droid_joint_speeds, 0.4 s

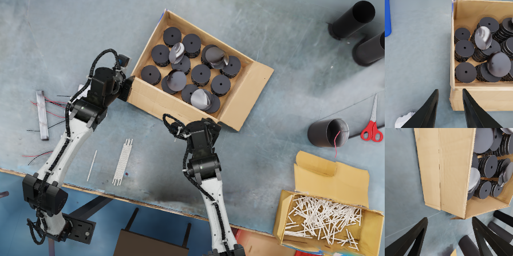R joints 29 124 112 -52 10 -55, 474 -81 139, 46 5 -89, 88 -16 45, 80. L joints -8 126 107 -30 3 2, 579 221 142, 65 -13 -75, -19 -98 1, 42. Camera 428 -50 1255, 4 1 -100, 28 -96 0

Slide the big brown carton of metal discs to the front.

[-0.01, 0.08, 0.04, 0.05, 0.00, 0.00, 0.15, -0.01, 0.10, 0.11, -0.01, -0.01, 0.01, 0.55]
